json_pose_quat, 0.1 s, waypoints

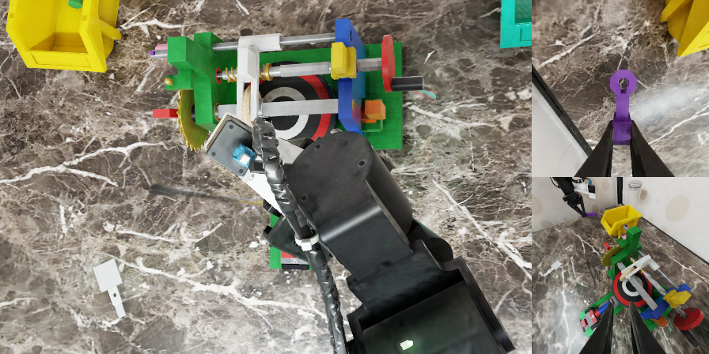R 351 -30 177, 46 68 -58, 83 -56 0, 22. L 439 472 50, 17 -18 -97, -39 -92 10, 20. Camera 299 -189 692, 7 32 -95, 3 -95 -32
{"right": {"position": [0.351, -0.030, 0.177], "rotation": [0.217, -0.783, -0.418, -0.407], "gripper": 0.022}, "left": {"position": [0.439, 0.472, 0.050], "rotation": [0.071, 0.974, -0.191, 0.100], "gripper": 0.020}}

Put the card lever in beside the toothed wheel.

{"right": {"position": [0.350, -0.029, 0.177], "rotation": [0.215, -0.781, -0.420, -0.408], "gripper": 0.023}, "left": {"position": [0.449, 0.443, 0.100], "rotation": [0.121, 0.978, -0.096, 0.141], "gripper": 0.000}}
